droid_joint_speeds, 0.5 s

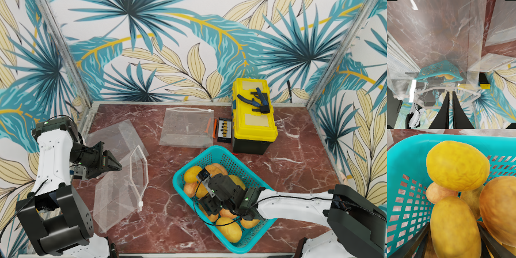R joints 56 88 41 -5 10 10, 226 -10 64, 47 42 -77, 68 -73 2, 72. L joints 22 88 80 -90 39 -75, 257 293 207, 12 -61 -78, 98 17 1, 4. Camera -118 68 875, 63 -3 -78, -1 -100 3

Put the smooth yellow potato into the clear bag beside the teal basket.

[0.01, -0.12, 0.03, -0.16, 0.00, 0.01, 0.53, 0.00, 0.00, 0.00, 0.00, 0.00, 0.00, 1.00]
